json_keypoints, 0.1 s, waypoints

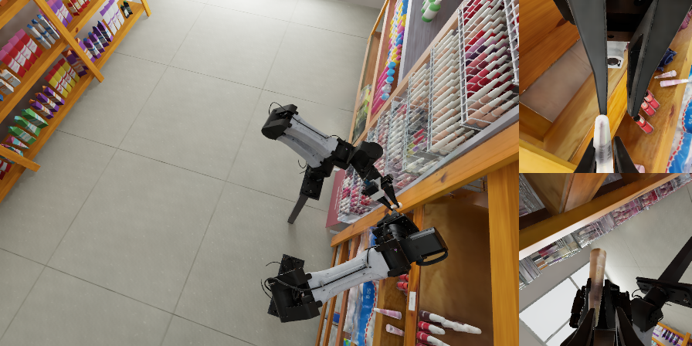R 231 57 261, 13 78 -61, -51 -48 -72, 21. L 241 97 239, 73 -68 -3, -51 -52 -69, 17. Camera -101 -240 1019, -12 37 -92, 95 30 0
{"right": {"points": [215.9, -36.0, 334.6, 241.7, 67.2, 275.5, 221.1, 47.6, 246.3]}, "left": {"points": [153.5, 179.0, 242.7, 231.8, 87.8, 226.1, 250.9, 107.1, 251.6]}}

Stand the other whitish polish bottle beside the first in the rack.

{"right": {"points": [205.7, -63.3, 343.6, 243.0, 36.2, 284.3, 228.6, 14.3, 252.7]}, "left": {"points": [140.9, 224.1, 244.7, 227.8, 141.4, 234.1, 239.2, 154.6, 243.9]}}
